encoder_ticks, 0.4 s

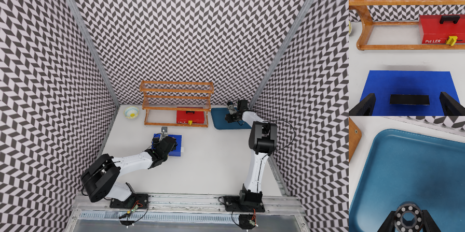R joints -7 129 98 -26 -13 -20, 558 -333 57, 55 17 -82, 30 -96 0, 36. L joints -46 81 37 6 -38 -25, 325 123 134, 87 -1 -50, -2 -100 -1, 87. Camera -139 46 908, 64 3 -77, 3 -100 -1
1967,3513,3164,1753,1897,1816,36,1528,2964,2464,2114,1613,1764,87

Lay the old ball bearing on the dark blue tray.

1962,3559,3144,1812,1903,1834,24,1527,2965,2470,2106,1615,1762,87
